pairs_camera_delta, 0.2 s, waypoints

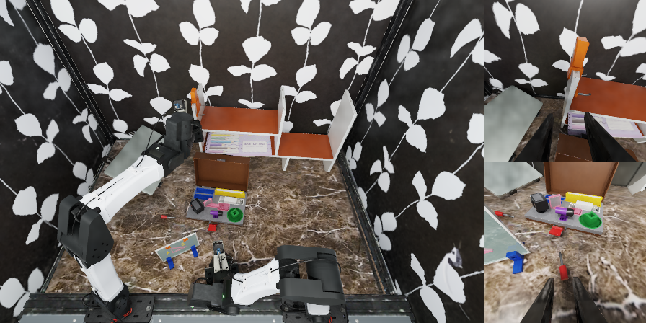R -75 323 823, -15 -33 93, 98 -13 12, 28. L -181 -134 842, -1 -56 83, 99 -10 -5, 45. Camera 882, 2 -65 -76

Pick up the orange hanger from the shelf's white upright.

R: grip=+1 | L: position x=+10 y=-35 z=-14 rotation rx=+11.2 ry=-0.8 rz=+7.6 grip=+1
